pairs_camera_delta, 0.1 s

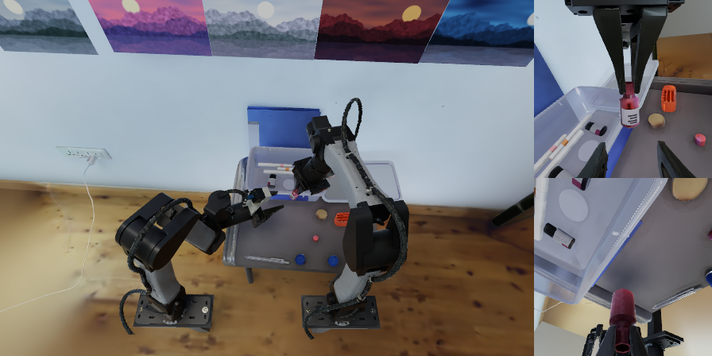R 93 33 860, -31 49 81, 47 82 -32, 12. L 29 66 873, 92 -28 28, 37 86 -35, 43. Camera 913, 0 -52 -85

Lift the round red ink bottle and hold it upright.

R: position x=-4 y=-4 z=-6 rotation rx=+0.0 ry=-1.9 rz=+0.8 grip=-6 | L: position x=+2 y=-5 z=-1 rotation rx=+0.4 ry=+0.2 rz=-1.6 grip=+1
